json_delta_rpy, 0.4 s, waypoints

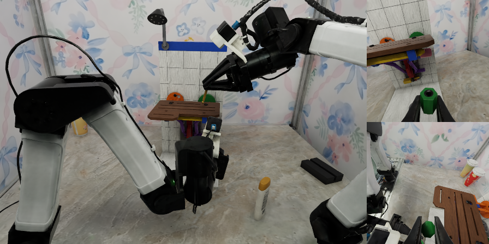R 218 -56 352, 9 92 -39, 98 -1 19, 16. L 218 -65 181, 97 -24 0, -23 -96 -16, 19. Camera -317 18 484, 92 -2 -40, -2 -100 1

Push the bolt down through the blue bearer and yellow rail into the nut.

{"right": {"position": {"x": 4.6, "y": -3.9, "z": -35.6}, "rotation": {"roll": -5.2, "pitch": 5.4, "yaw": -2.3}, "grip": 0.01}, "left": {"position": {"x": 0.8, "y": 0.6, "z": -0.3}, "rotation": {"roll": 0.1, "pitch": -0.2, "yaw": 0.4}, "grip": 0.07}}
